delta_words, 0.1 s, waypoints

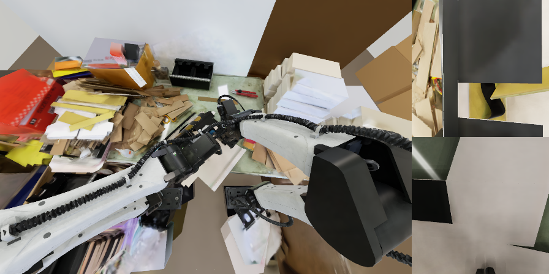R 87 531 206, -11 98 14, 73 18 -66, 2. L -72 448 181, -16 68 72, 55 66 -51, 49. Camera 547, 1 92 38, 100 -1 0

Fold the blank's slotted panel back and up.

R down 4 away 5 tipaway 0 close 1 L left 2 up 5 away 1 tipnear 1 tipright 1 close 6
